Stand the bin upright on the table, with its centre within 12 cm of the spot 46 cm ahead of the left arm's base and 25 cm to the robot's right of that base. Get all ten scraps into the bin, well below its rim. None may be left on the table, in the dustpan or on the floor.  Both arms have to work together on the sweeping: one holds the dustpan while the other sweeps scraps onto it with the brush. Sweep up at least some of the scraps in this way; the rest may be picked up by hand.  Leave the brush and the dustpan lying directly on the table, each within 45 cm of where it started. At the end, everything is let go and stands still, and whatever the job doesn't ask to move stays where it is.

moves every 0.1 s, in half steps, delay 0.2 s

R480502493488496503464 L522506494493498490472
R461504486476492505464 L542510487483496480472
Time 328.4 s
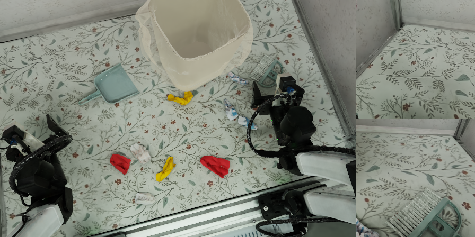C577 R575669317495528596599489508093 L401663280445528579583503556095

R438500476463490510482 L568512476474494468485
R431502468452490511500 L578512466467488460500
R428522453434492508500 L586524455458484453500
R430540437419492504500 L591540443446480449500
R427556420405492503500 L601548426435476443500
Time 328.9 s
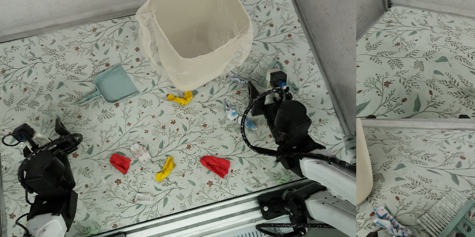C577 R562664315484543589598496520058 L415662278453546575583495555067

R425562406399492504500 L608548413428474443500
R443562412410494503500 L620546397420470440500
R463566417423498499500 L629550382413466439500
R489554434446502499500 L633562373409466439500
R499530454467502500500 L633562370410464440500
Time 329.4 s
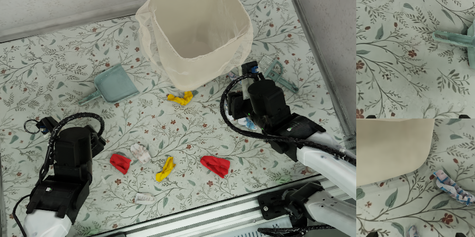C577 R545669305476578558596510526058 L440665271472583549576488564067

R500512473482502501500 L604552385425466453500
R498502486492502501500 L581538406439470464500
R496498492494502501500 L545518434460478480500
R496496495 L521504456474486488500
R497496498 L506498469484490495500
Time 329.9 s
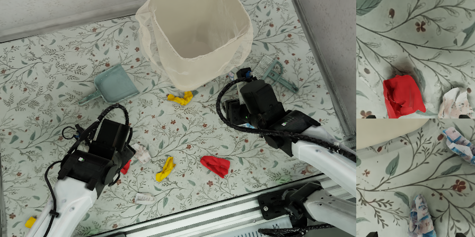C577 R546674300478585548596512524058 L461675257494599510563496578067

L501496476487494498500
L500496480489496502500
L499494482489498502500
L498496483490498503500
L498500483492500501500
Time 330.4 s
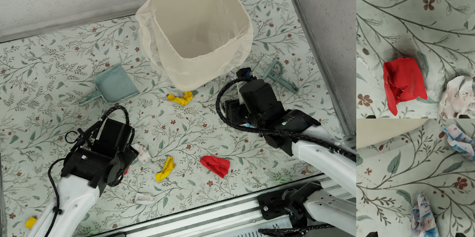C577 R546673300478586547597512523058 L462674255497600507560497580067

L497502488
L499502494
hold
hold
hold
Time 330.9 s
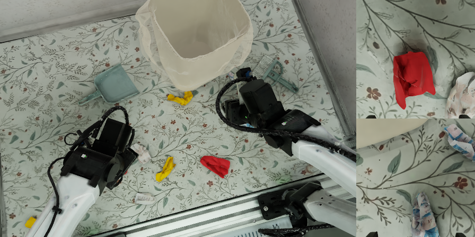C577 R546673300478586547597512523058 L461674253496600503560500580067

hold
R502514501492486491507 L479510514503502500507
R503528502483474480507 L460522527502504501507
R503548502478466473505 L456544529502506501505
R511564498476466472500 L461560526503506502500
R516570489481474478500 L479566514504508501500
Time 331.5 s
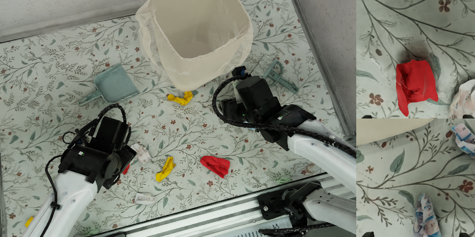C577 R544676302479589540595508530065 L458677255496600501559501581073

R516566489488484486500 L487568508504506501500
R512548491495490494500 L491554508504504501500
R509538494498494499500 L493540510
R510524493498496499495 L493520510504500501495
R509510494498498499495 L492508504504500501495
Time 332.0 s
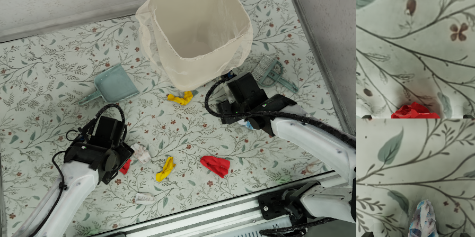C577 R545686301484594531592503539065 L456687257496600501562501578073

R512506494498498499492 L490506497502500501492
R512508494498498499492 L490506497502500501492
R512508494498498499492 L490506497502500501492
R512508494498498499492 L490506497502500501492
R512508494498498499492 L489506494500500503492
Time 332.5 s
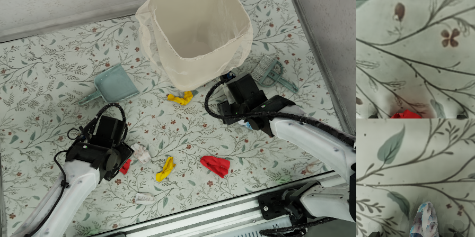C577 R544687301483593531592503540053 L456688258496600503562500578061

R513508492498498499492 L489506494500500503492
R510508493498500499492 L491506496500500503492
R506504495498500499492 L491502498502500501492
R502500497498500499492 L492502497500500503492
R501500496498500499492 L494502498500500503492
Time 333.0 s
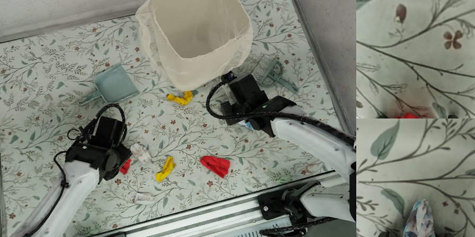C577 R546688301484594531592503540038 L456688257496600503562500578047

R501500496498500499492 L496502499499500502492
R501500496498500499492 L498502499499500502492
R502500497498500499492 L500502497500500500492
R502500497498500499492 L500502497500500500492
R501500496500500500492 L500502497498500499492
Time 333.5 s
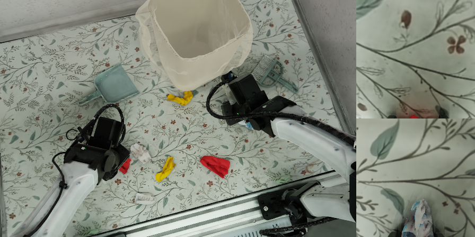C577 R546688301484594531591503540023 L455688257496600504562500578033

R501500496500500500492 L501502498498500499492
R500500497500500500492 L501502498498500499492
R500500497500500500492 L501502498498500499495
R500500497500500500495 L501502498498500499495
R501500498500500500506 L502502497498500499506
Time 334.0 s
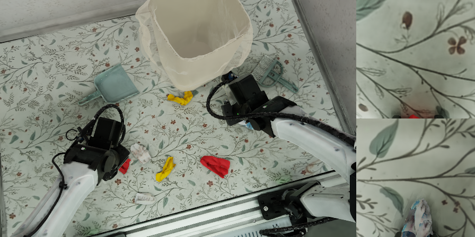C577 R546688301484594531591503540017 L455688257495600504562500578028

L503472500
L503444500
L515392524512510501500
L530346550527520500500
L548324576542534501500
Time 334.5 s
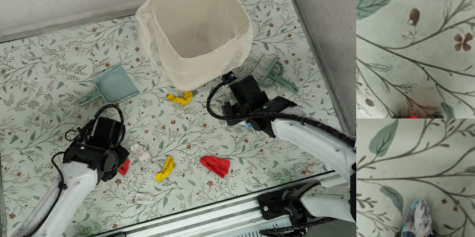C577 R546688300484594531591503540017 L455684257495600502562502578028

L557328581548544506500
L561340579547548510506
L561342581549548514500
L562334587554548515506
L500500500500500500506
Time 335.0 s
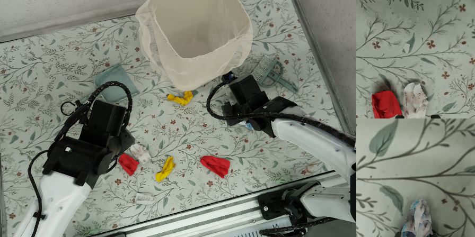C577 R546688300484594531591503540017 L465654273498595530579483558022

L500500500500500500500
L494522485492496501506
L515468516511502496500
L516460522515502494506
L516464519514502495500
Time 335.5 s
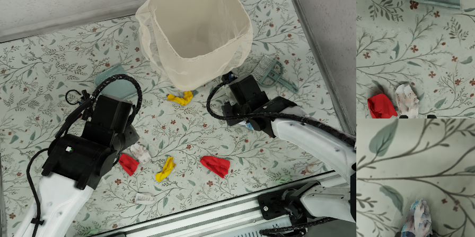C577 R546688300484594531591503540017 L466653274497595531583485554016

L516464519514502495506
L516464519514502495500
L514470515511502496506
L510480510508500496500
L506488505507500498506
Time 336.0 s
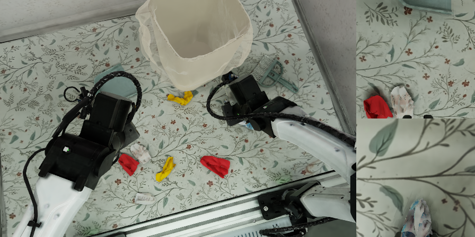C577 R546688300484594531591503540017 L467650276498594534583483553011

L505490504
L503492502504500498506
L500496503
L499500502501498498506
hold
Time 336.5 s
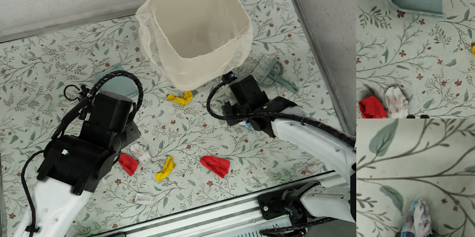C577 R546688300484594531591503540017 L468648276499593536584481552005

L500500500500498500506
hold
L498502499499500502506
hold
hold
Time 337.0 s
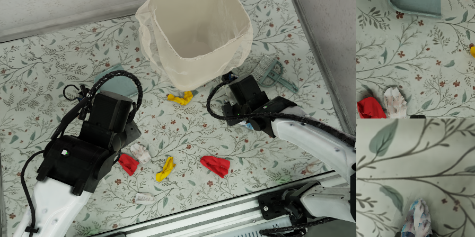C577 R546688300484594531591503540017 L468648277499593537583480552000

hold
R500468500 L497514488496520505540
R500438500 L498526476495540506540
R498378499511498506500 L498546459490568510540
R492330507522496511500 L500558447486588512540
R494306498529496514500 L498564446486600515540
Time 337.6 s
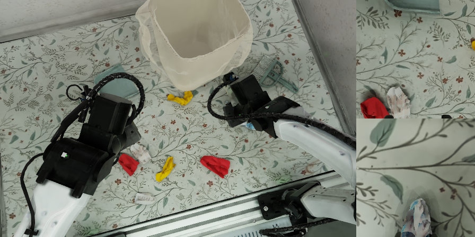C577 R547682299484594530591503540017 L468650273502594535590483540049

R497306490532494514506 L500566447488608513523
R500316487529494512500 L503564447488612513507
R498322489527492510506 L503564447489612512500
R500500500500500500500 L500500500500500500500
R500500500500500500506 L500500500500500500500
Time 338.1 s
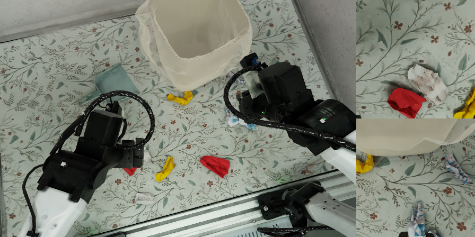C577 R545642298471582549590505544010 L467662263510597521598494482090

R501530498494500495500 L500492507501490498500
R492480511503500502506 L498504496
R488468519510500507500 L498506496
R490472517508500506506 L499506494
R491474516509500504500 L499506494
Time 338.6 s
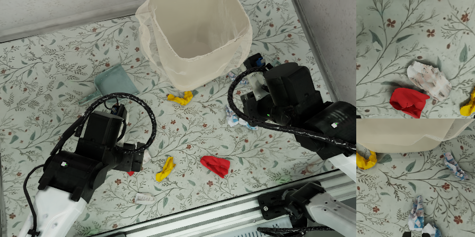C577 R547645296473585546590504544004 L467661264510597522598493484090

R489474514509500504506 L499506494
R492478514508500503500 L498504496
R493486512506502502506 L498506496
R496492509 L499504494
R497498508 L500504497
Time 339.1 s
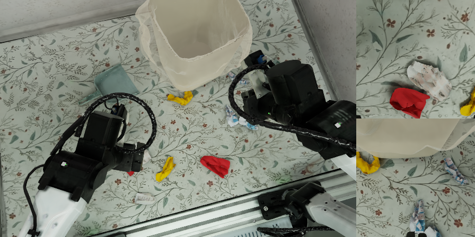C577 R546643298471583548589505544000 L467661264510597522598493483090

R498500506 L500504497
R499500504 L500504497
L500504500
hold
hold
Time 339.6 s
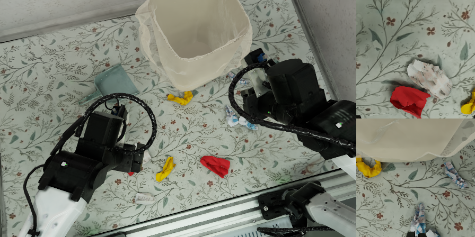C577 R545642298471582549589505545000 L467661263510597522598493483090

R497518478496490495540 L495520486498516503500
R493532452493478490540 L490534473495530506500
R488562406484458478540 L483560450490552513500
R488588366477442470540 L479572439491570516500
R492602341472430464540 L482558451495566514500
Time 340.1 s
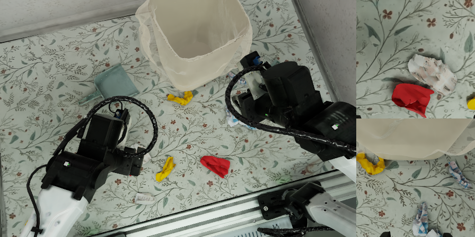C577 R543645294470584546586503552048 L466667259508598515596496472090

R498606333472426461521 L485540466500556507500
R502604338470426463506 L493514492506536502500
R505600344470428463500 L496502502508520499500
R514578375474444471500 L500496507507510498500
R518562403476458475500 L499494504507504498500
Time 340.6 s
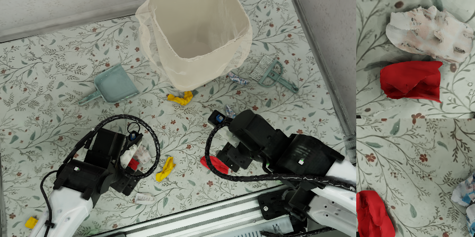C577 R537663265474594520552496585087 L463676251506600507582499443090

R523544440482476481500 L498496503
R526532462486488485500 L499496502
R529524472488494489500
R528522476488496489500
R528520476488496489500
